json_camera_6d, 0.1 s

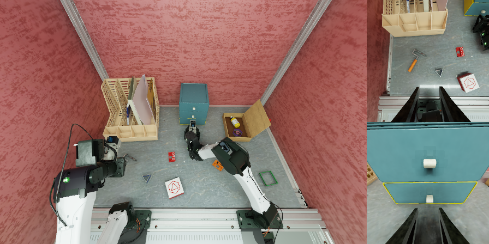R 60 36 951, 4 -65 76, 100 3 -2, 37. L -268 178 579, -1 15 99, 100 0 1, 40. Camera 799, 1 -63 -78
{"right": {"position": [0.060, 0.036, 0.951], "rotation": [0.012, -0.756, -0.654, 0.999, 0.032, -0.018], "gripper": 0.037}, "left": {"position": [-0.268, 0.178, 0.579], "rotation": [0.001, -0.989, 0.146, 1.000, 0.002, 0.007], "gripper": 0.040}}

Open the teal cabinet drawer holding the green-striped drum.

{"right": {"position": [0.062, 0.024, 0.959], "rotation": [0.012, -0.756, -0.655, 0.999, 0.033, -0.019], "gripper": 0.038}, "left": {"position": [-0.268, 0.178, 0.579], "rotation": [0.001, -0.989, 0.147, 1.000, 0.001, 0.006], "gripper": 0.040}}
